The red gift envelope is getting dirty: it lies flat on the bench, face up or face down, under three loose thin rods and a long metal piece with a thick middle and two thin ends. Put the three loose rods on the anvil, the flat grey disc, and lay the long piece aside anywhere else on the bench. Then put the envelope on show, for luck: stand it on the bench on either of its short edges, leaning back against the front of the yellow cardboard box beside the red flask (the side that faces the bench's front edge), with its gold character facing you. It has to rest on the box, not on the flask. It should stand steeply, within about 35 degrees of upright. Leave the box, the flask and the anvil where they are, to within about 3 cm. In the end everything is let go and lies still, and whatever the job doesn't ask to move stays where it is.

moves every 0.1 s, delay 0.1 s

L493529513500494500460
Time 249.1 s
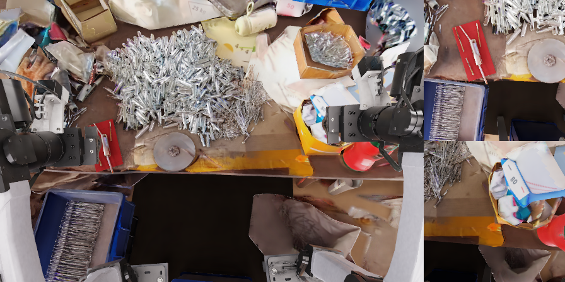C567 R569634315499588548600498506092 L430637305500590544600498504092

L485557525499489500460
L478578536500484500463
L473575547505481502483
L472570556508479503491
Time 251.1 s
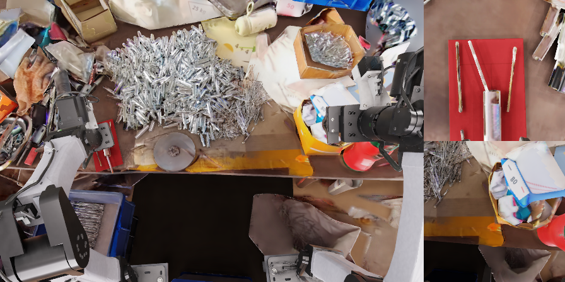C567 R569634315499588548600498506092 L417699334489591541595497532036

hold
hold
hold
L501510496497500499500
L501519493494500499500
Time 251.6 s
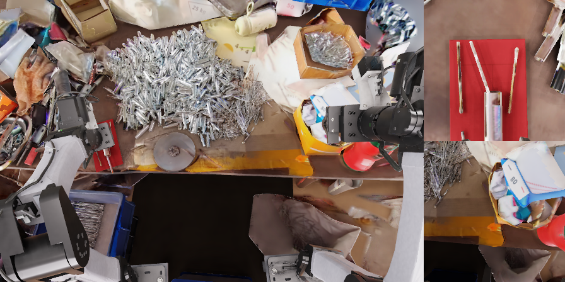C567 R569634315499588548600498506092 L416699334488591540594498533036

L502528491492500498500
L502532490490500497500
L502527492492500497500
L502522493493500498500
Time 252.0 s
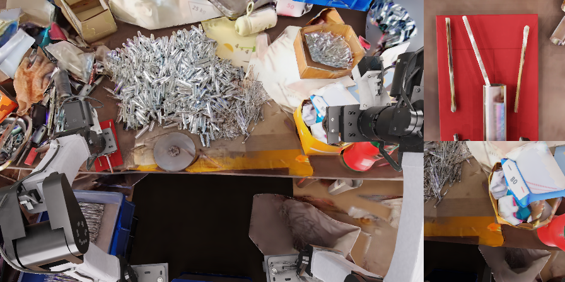C567 R569634315499588548600498506092 L417708331490594532594499533036

L501512496496500499500
L501508497497500499500
L501508497497500499500
L501508497
L501508497
L501508497
L501508497497500499464
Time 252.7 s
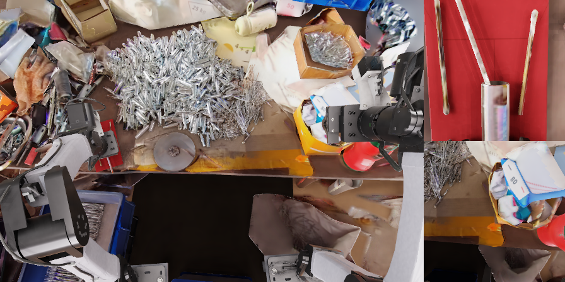C567 R569634315499588548600498506092 L417711330491595529594499533036

L501508497497500499464
L504508496497501498483
L504507496497501497483
L505508496497501497483
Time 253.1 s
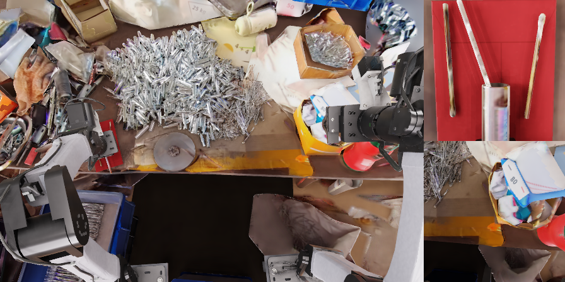C567 R569634315499588548600498506092 L416711330489595529594501534017

L505484497497501497490
L504461498497501497490
L515444498497505498490
L524431500500509498490
L545439496501522498490
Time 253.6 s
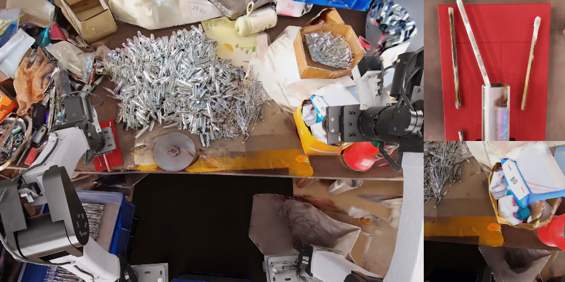C567 R569634315499588548600498506092 L417704331490596525594501533017

L563450493502534498490
L578467492502543498490
L584477490501547497490
L585484488501548497490
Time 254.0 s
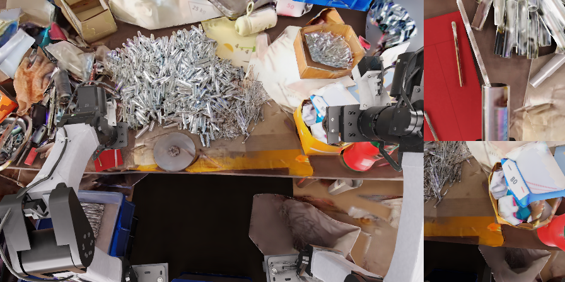C567 R569634315499588548600498506092 L436696331499596528600501500017

L584485486501548497490
L583484486502548497490
L582484487503549497490
L582484487502549496490
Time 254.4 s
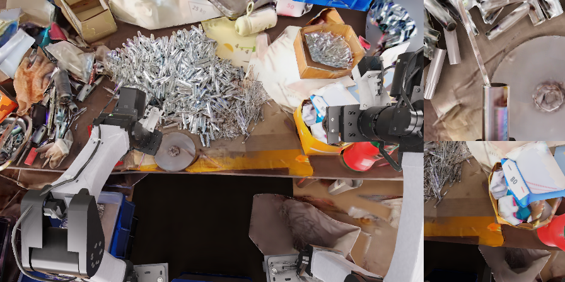C567 R569634315499588548600498506092 L461696329512596524590500455017

L582485489502549496490
L583486492501548496490
L583488491501549496490
L579491489500549496490
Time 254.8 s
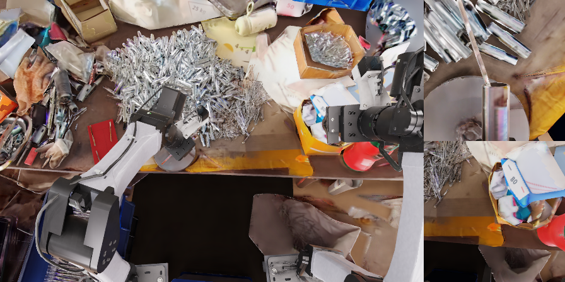C567 R569634315499588548600498506092 L486697328523596517560500420017

L575495486500549496490
L562505485499539496490
L552514485498530496490
L537520486498519496490
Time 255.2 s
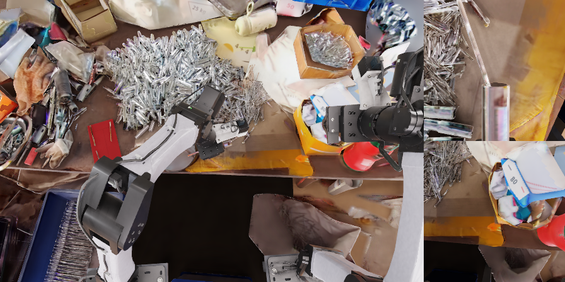C567 R569634315499588548600498506092 L505703326527596506526499403017

L529522492500512495490
L524514497502508494490
L520510498502506494490
L516503496501506495490
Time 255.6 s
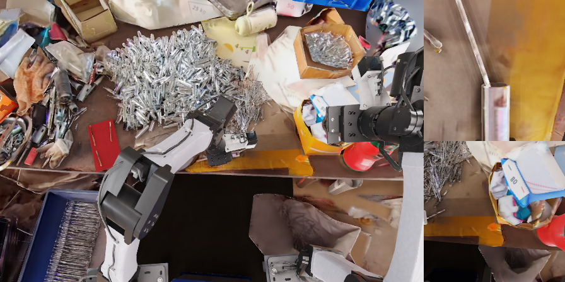C567 R569634315499588548600498506092 L509711325528596504520498402017

L513502493500505496490
L510501491499505497490
L509501490498505497490
L508501489498505498490
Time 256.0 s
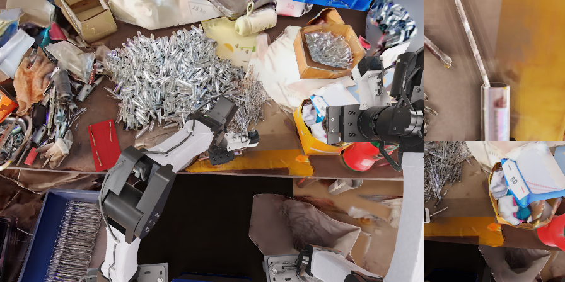C567 R569634315499588548600498506092 L511711326529595505520500402017

L508501489498505498490
L507501489498505498490
L506501490497504499490
L503501491497503499490
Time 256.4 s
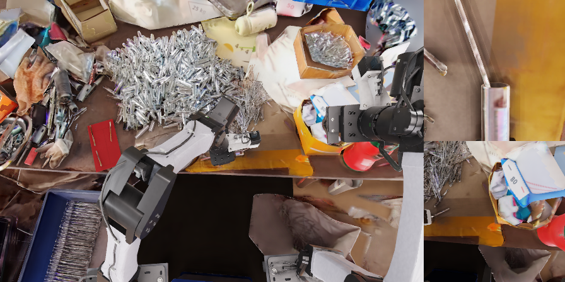C567 R569634315499588548600498506092 L513711325531595505517500401017

L500501493
L498501495
L498501495
L498501496
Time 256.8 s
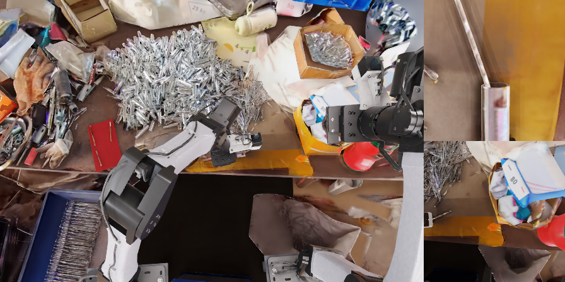C567 R569634315499588548600498506092 L513711325532595504515499401017

L499500497
L498500497
L498501497
L498500497
L498500498
L498500498
L498500498
L498500498
L498501498
L498500498
L498500498499499501517
L498501498499499501517
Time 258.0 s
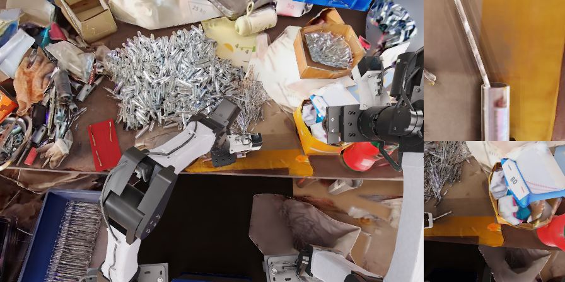C567 R569634315499588548600498506092 L513711324533594503514498401018

L498501499499499501515
L497501504
L497501504502499502500
L497501504502499502500
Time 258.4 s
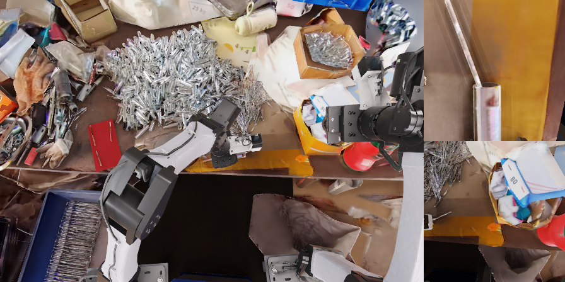C567 R569634315499588548600498506092 L514711323533594501514496401033

L497501504502499502500
L497501504502499502500
L493489503502499502500
L488477503502499502500
L480463503502499502500
L473449505503499502500
L459438517505496500495
L448429529508493498495
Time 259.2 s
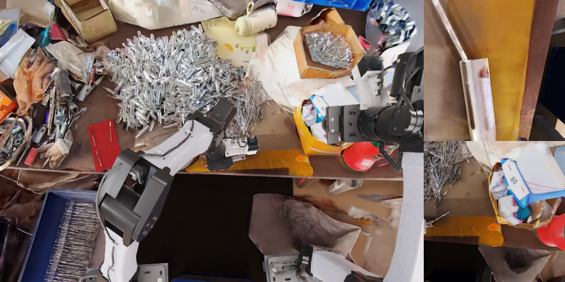C567 R569634315499588548600498506092 L506707319528596494515489402031

L438440536508479499500
L433455535506466502500
L430470531503457504500
L426480530501451506500
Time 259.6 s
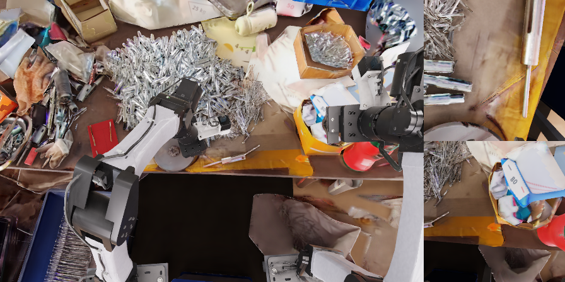C567 R569634315499588548600498506092 L489697326528596499537489408029

L421485529500447508500
L418484531501445509500
L417484531501445509500
L417485533501445510500
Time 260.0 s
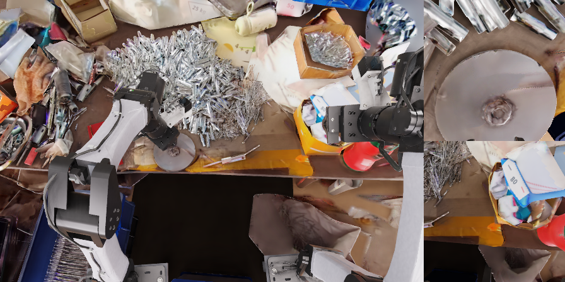C567 R569634315499588548600498506092 L463698331519598503582486444029

L416485536501445511500
L415489537500444512500
L418497532499449511500
L420501527499453511500
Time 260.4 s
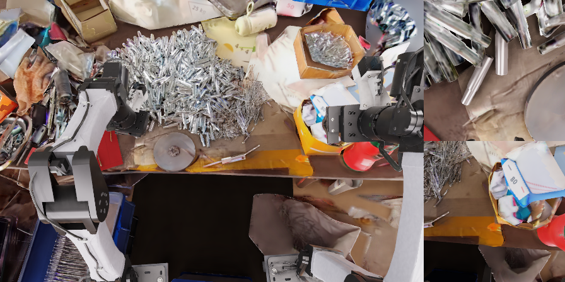C567 R569634315499588548600498506092 L442697339510599505599491487029

L430504523501468509500
L438506521503481508500
L452503519504491507500
L462499519505495507500
